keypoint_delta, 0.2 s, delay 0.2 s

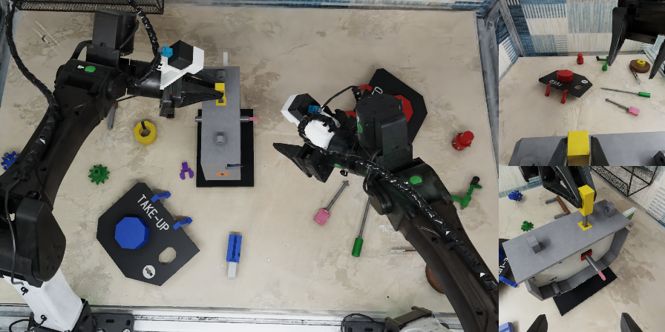R 75 748 294, -72 52 47, 53 -3 85, 57. L -54 742 373, 96 28 -1, -2 2 -100, 15. Camera 1002, 1 95 30, 100 -1 0

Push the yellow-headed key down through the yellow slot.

R500500500498500496503500504 L499521500500500504500501495
